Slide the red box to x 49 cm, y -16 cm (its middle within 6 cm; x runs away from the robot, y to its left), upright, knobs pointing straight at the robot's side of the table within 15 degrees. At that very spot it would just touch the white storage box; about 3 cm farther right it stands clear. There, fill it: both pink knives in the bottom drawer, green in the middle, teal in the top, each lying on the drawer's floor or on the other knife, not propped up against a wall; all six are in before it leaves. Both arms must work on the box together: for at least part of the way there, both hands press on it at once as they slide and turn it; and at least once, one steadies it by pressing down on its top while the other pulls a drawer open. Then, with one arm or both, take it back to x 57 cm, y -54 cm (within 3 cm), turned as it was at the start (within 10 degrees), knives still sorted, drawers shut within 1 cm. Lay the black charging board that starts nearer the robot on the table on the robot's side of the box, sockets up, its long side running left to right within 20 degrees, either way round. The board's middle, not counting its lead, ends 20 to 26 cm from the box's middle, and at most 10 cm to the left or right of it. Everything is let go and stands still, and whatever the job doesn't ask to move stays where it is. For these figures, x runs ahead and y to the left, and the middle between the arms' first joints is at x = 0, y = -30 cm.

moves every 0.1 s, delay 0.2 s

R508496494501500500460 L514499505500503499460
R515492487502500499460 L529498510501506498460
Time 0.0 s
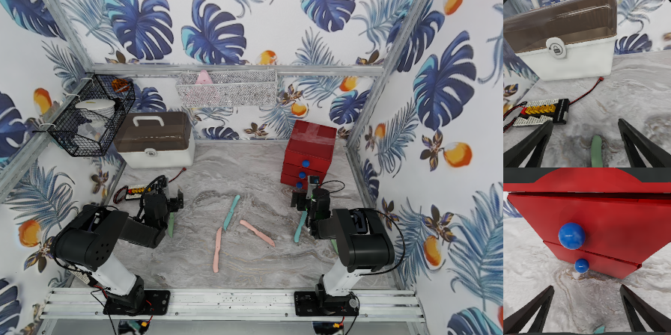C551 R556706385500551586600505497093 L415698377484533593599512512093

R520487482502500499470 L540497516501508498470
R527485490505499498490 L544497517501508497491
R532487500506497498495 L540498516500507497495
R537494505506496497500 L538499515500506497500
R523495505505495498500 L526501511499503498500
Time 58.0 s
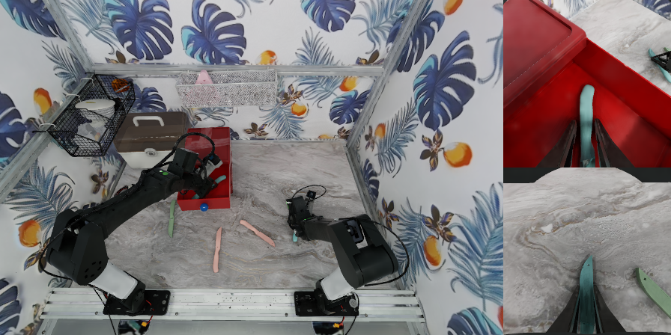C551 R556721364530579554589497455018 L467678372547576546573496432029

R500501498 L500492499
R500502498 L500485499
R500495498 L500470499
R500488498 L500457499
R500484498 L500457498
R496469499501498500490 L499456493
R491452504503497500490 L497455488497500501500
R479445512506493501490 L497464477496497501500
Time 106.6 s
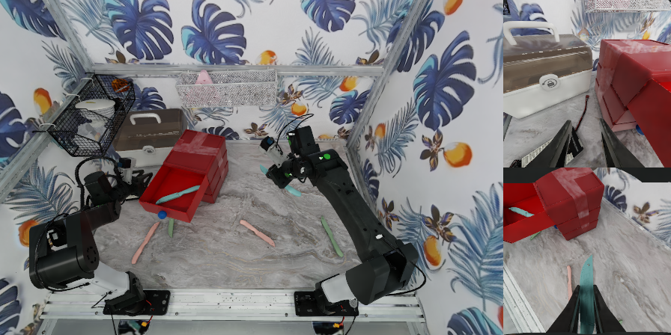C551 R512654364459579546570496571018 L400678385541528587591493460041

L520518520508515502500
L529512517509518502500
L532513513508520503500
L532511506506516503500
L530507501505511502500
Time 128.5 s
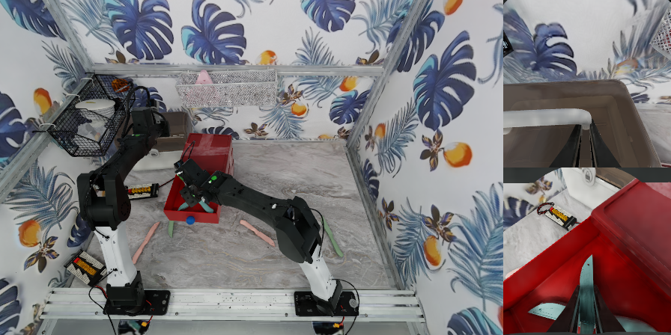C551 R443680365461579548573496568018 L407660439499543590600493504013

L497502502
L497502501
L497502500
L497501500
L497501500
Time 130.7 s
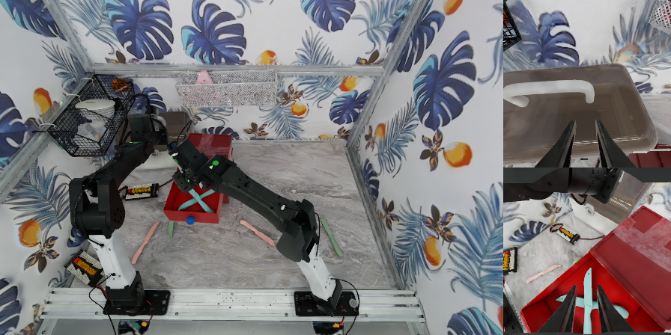C551 R442657366456573551574497567029 L406663429497546589600499504031

R551514493495505493500 L508460450504503495500
R540500493498504497500 L508462462505503495500
R536486494501503501500 L510463462505503494500
R537489494501503502500 L512470459504503494500
R545500492500504500500 L513476449502503494500
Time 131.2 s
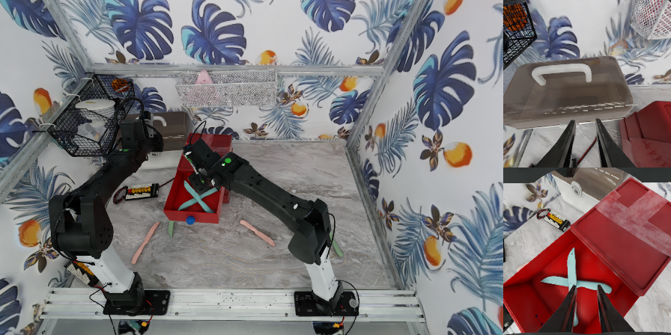C551 R456661365464580549577496564029 L407657415498547588600500502031

R532501493 L512473461504502494500
R532503495501503500500 L514472462504502494500
R533506495501503501500 L517476460504502494500
R541514492500504499500 L521484451501502494500
R531507493 L518483461502502494500
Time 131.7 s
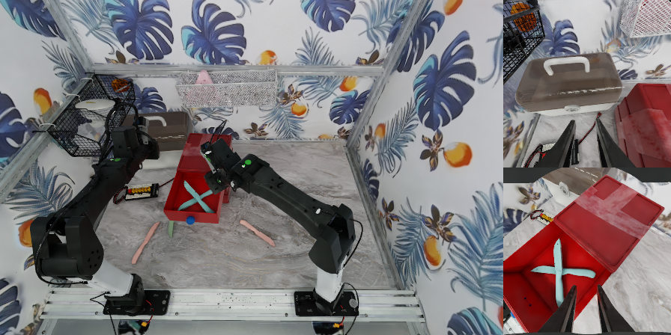C551 R467660365466579551580496560029 L408654403499547588600500502031

R531506495501503501500 L516481461503501494500
R532510494502503501500 L515484459503500494500
R540519491500504500500 L518489450501499494500
R530512493 L514486460502499493500
R528510495501502501500 L512484461502498493500
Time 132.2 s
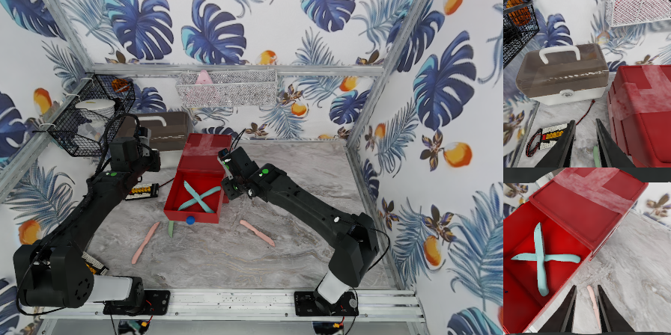C551 R482666363470580552583496555029 L414654388502550587600501497031

R528512494501502501500 L511488459501497493500
R535519491500503500500 L515494451499498493500
R527513492 L512492459501498493500
R525511493501502500500 L509491459501497493500
R525512493 L510494458500496493500
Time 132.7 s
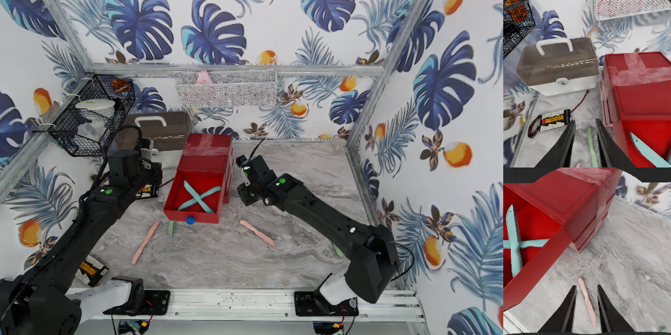C551 R495672362473580553587496550029 L420653374504551586600501494031

R530517491500501499500 L513496451499497493500
R523513492 L508495460500496492500
R520511493500501499500 L505496460499495492500
R519512493500501500500 L506499458498495493500
R524515491 L510501450498496493500
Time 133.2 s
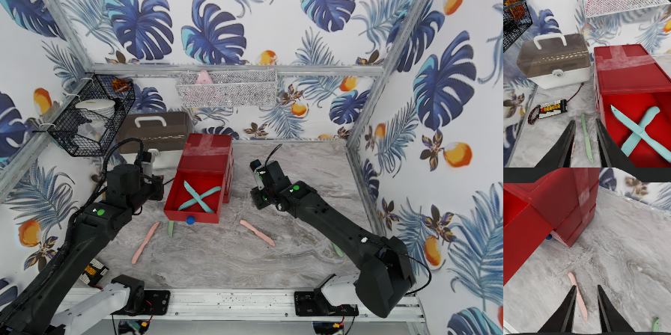C551 R505676361475579555589496546029 L425652360506552585600501493031

R520512492 L504499459499495493500
R517510492500501499500 L500499460499493493500
R514510492 L501501459498493493500
R516513491 L505502452497494493500
R514512491 L499500462498493493500
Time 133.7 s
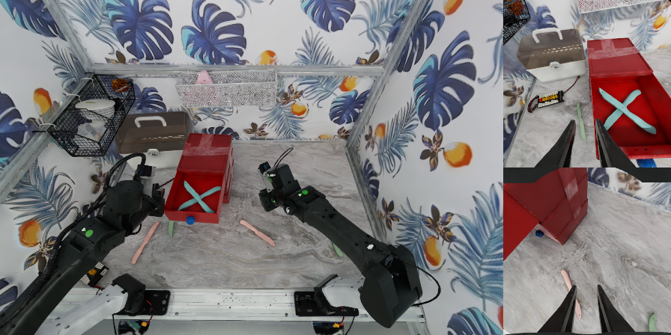C551 R511679361476579556590496544029 L430651346508553584600500490031

R514511492499500499500 L495502463499490493500
R512510492499500500500 L495501463500489492500
R511510492 L498501465500491492500
R510510492 L495511477500489492500
R508509492 L494521489500487492500
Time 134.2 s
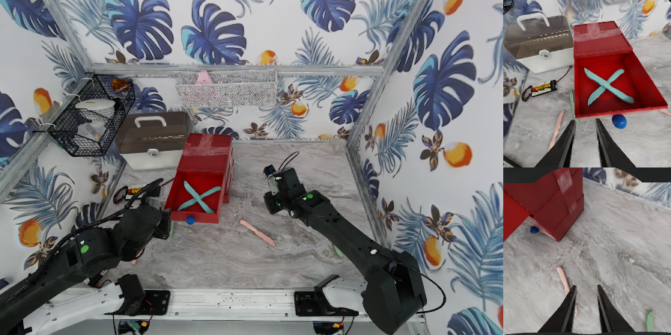C551 R516681360477579557590496543029 L438656331512558580599501484031

R506508491499500499500 L496524494500488492500
R505507492 L500528504500491493500
R504506492 L504526515501492491500
R505507493 L506520518502494490500
R505507492 L508508527503497489500
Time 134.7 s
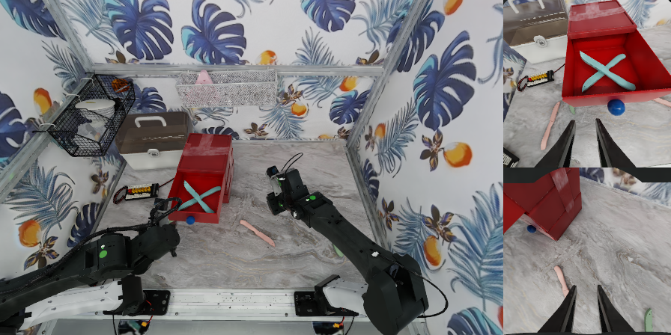C551 R518682360477579557591496542029 L440666327506561579599503490031

R505507492 L511497535505500488500
R505507492 L510491537505500488500
R505507493 L512490539506502490500
R505507493 L513488541506503490500
R504506494 L513487539507503490500
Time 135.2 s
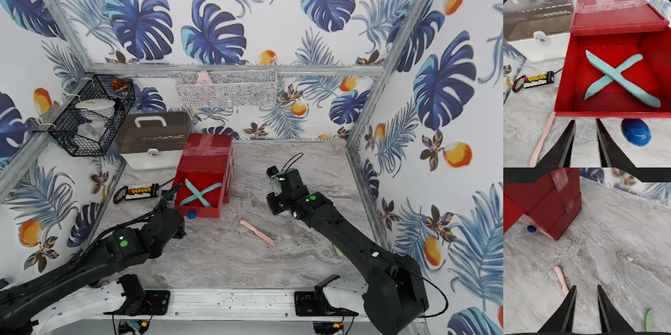C551 R518682360477579557591496542029 L439672340501561580600502497031

R503505495 L513484541508503489500
R503505495 L514481543509503489500
R503505495 L513476541510502488500
R503505495 L514472544511502488500
R503504496 L514470546511502488500
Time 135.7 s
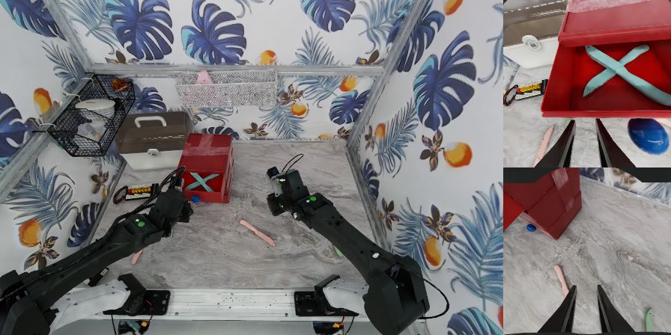C551 R518682360477579557591496542029 L440677353501562579600505496031

R502502497 L513469536511502488500
R501501498 L513469533511502488500
R501501498 L513470532510501488500
R501502499 L511470534509500488500
R501502499 L511470533509500489500
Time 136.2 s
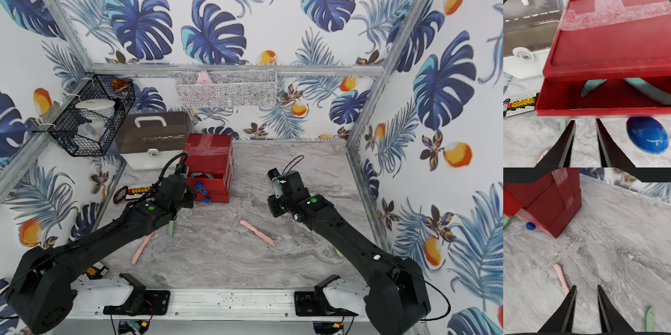C551 R518683359477579557591496542029 L441677368502560580600504494031

R501502498 L510470521509501489500
R501502499 L509470513509501489500
R501502499 L508470500509500489500
R501501499 L507470493509500489500
R501501499 L507471491509500489500
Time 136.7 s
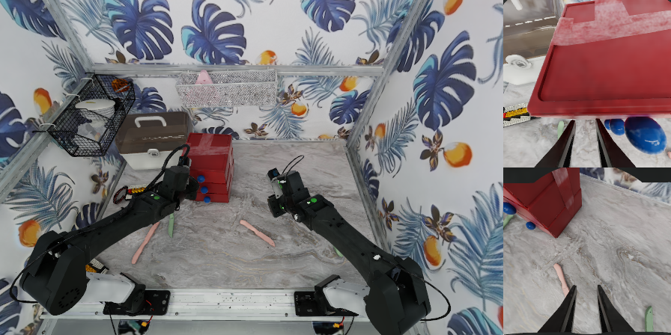C551 R518683359477579557591496542029 L442677375503560580600504494031

R501501499 L505473487509499489500
R501502498 L505478485507499490500
R500501498 L504482484505499491500
R500501498 L501482486505498491500
R501502499 L500484486504497491500
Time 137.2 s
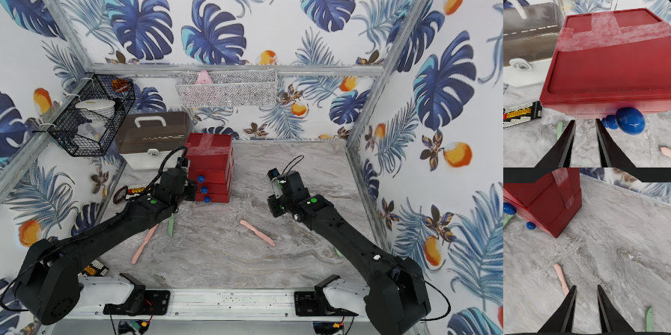C551 R518683359477579557591496542029 L443674372506557582600502492031

R501501499 L499486485504496491500
R501501499 L499487485503496492500
R501501499 L499488486503496492500
R501501499 L499487490503496492500
L499488492503497492500
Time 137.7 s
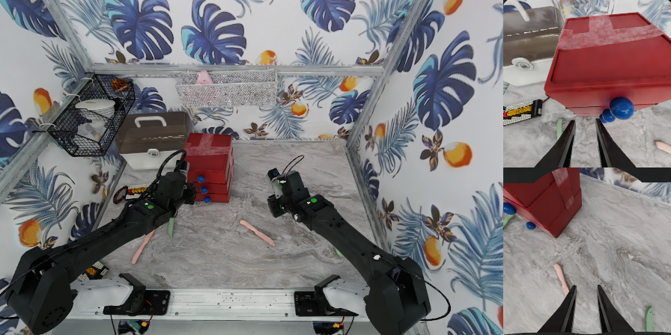C551 R518683359477579557591496542029 L444673369507556583600501491031

R501501499 L499488493502497492500
L499488493502497492500
R501501499 L499488493503497492500
R500501499 L499487494503497492500
R501501499 L499487494503497492500
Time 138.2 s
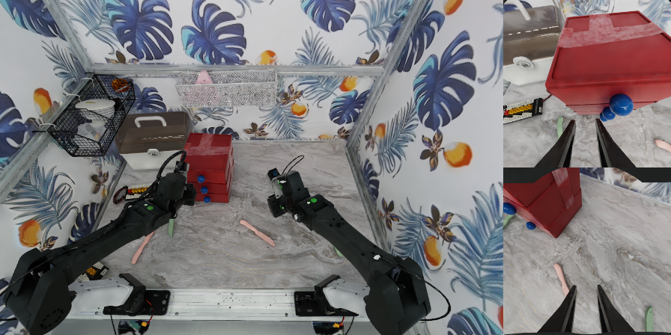C551 R518683359477579557591496542029 L443673368506556583600502491031

R501501499 L500486494503497491500
L500486494503497491500
R500501498 L499486494503497492500
R500501499 L499486494503497492500
R501501499 L499486494503497492500
R501501499 L500486494504497491500
R501501499 L494493482501495491509
R501501499 L488502471497494492509
R501501499 L486509468495494494505
R500501499 L480517470491492495500
L477524472488490495500
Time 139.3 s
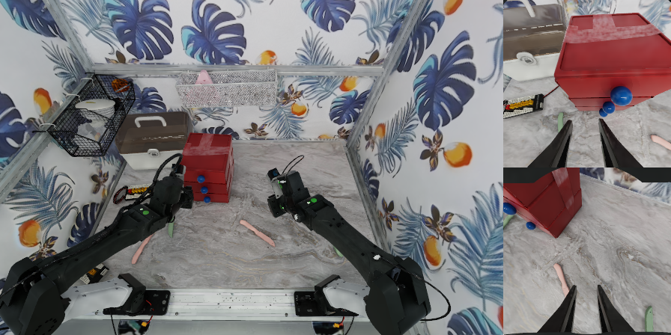C551 R518683359477579557591496542029 L442673363506556582600499494039

R501501499 L474528473487489495500
R501501499 L472530472486489495500
L471530472486489494500
L475527473486490494500
R501501499 L484520479490492494500
